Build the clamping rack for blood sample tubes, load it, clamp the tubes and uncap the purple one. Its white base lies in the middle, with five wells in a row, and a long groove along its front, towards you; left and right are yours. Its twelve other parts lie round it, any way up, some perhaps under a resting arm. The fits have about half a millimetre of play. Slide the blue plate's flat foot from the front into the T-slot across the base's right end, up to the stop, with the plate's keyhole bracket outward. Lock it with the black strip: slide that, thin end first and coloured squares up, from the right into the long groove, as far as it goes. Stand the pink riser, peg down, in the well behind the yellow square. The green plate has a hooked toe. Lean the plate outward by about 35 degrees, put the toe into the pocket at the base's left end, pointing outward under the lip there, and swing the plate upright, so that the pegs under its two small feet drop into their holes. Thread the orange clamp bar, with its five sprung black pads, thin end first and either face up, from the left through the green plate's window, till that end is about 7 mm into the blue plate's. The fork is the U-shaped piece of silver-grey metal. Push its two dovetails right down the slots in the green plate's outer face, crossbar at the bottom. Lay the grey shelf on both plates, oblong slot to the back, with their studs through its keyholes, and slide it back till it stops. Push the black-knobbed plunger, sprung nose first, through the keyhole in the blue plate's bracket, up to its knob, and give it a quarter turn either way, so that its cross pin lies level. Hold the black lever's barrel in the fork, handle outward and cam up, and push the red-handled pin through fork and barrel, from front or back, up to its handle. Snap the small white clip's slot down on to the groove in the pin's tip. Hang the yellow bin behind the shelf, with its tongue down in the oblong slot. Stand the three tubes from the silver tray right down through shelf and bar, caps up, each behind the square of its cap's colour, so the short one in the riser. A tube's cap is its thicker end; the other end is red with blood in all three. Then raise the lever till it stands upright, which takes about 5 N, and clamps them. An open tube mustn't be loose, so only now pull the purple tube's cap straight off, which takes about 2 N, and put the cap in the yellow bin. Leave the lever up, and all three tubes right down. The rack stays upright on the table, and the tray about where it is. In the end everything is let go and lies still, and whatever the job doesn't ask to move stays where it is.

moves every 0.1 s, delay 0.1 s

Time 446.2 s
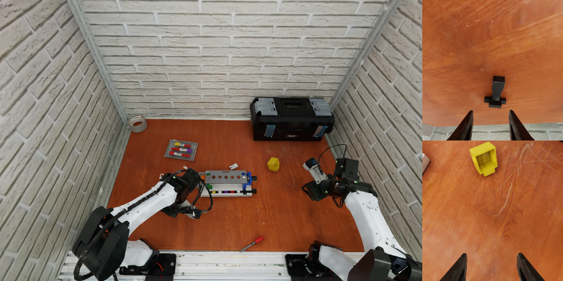C552 R600695347485586549591493542054 L459709330472594517463506407039

R517495492491515501500 L494505492495506508500
R513495494494511500500 L494505492495505507500
R510496494494509500500 L493504492496504506500
R509496495495508500500 L492503493496503505500
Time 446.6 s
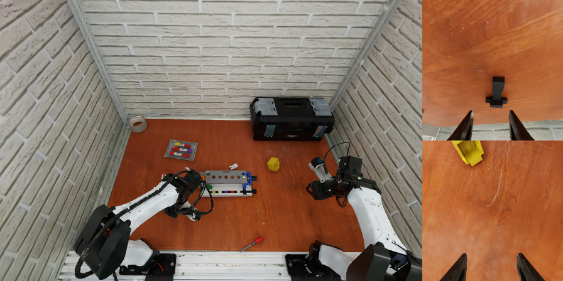C552 R605695345490590543595496530054 L459710330470594518459504409039

R511495496495509500500 L493503493496502505500
R511495496495509500500 L493503493496502505500
R508495497497506500500 L493503493497502505500
R508495497497506500500 L493503493497502505500
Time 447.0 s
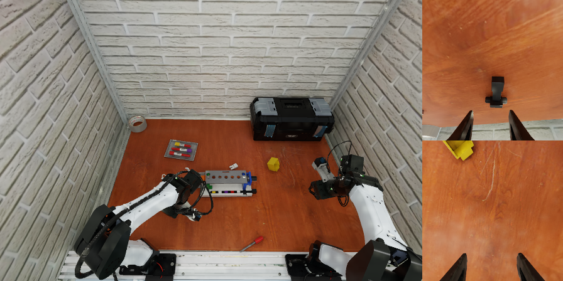C552 R607695344493592538597498523054 L459710330470594518458504409039

R508495497497506500500 L493503493497502505500
R506495498498505500500 L493503494497501505500
R504495499499503500500 L494502494497501504500
R502496499 L494502494497501504500
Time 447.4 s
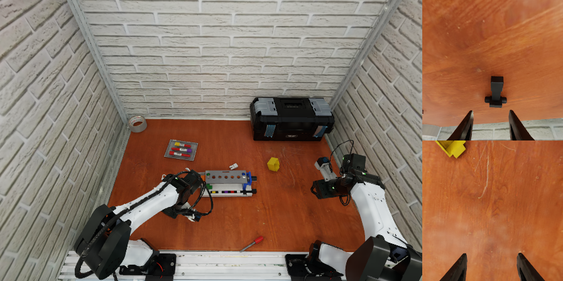C552 R609695343494593536598500518054 L459710330469594518458504409039

R502495499 L495502494496501504500
R502495500 L494502494496501504500
R502495500 L495502494497501504500
R502495501 L495502495497501503500
R502495501 L495502495497501503500
R502495501 L495502495497501503500
R502495501 L495502495497501503500
R502495501 L495502495497501503500
R501496501 L495502495497501503500
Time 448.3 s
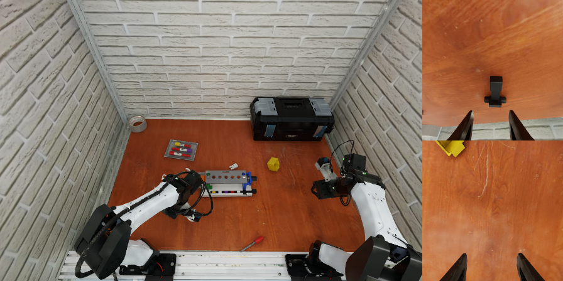C552 R609695343494593536598500517054 L459710329469593517457503410039

R501497500 L496502496498500503500
L497501497
L498500498
hold
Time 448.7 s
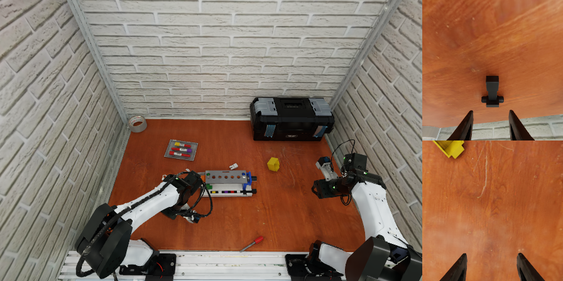C552 R609694343494593536599500517054 L458711329467593516457500410039

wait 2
L499504500
L498509501
L496517502
L496521506
L498517508502500498500
